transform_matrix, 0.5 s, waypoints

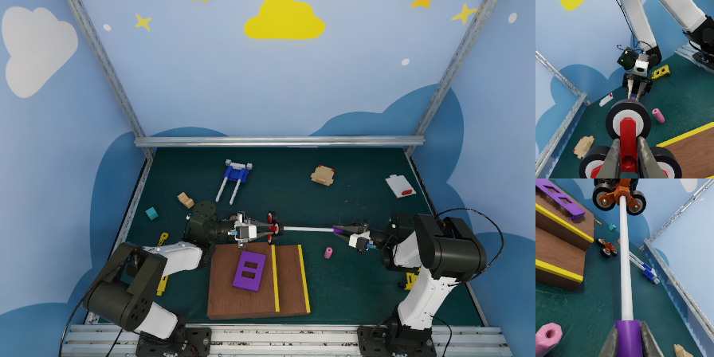R 299 -175 100, 30 95 -8, 72 -17 67, 20. L 254 41 195, 7 -100 -4, -84 -3 -54, 14. Camera -126 36 892, 63 1 -78, 0 -100 -1
right matrix: -0.626 0.721 0.298 0.299 0.255 -0.172 0.951 -0.175 0.737 0.671 -0.076 0.100; gripper: 0.020
left matrix: -0.538 -0.840 0.067 0.254 -0.072 -0.034 -0.997 0.041 0.840 -0.541 -0.042 0.195; gripper: 0.014

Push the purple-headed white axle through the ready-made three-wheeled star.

right matrix: -0.654 0.732 0.191 0.280 0.164 -0.108 0.980 -0.155 0.738 0.673 -0.049 0.111; gripper: 0.000
left matrix: -0.539 -0.840 0.059 0.251 -0.069 -0.026 -0.997 0.036 0.840 -0.541 -0.044 0.193; gripper: 0.000
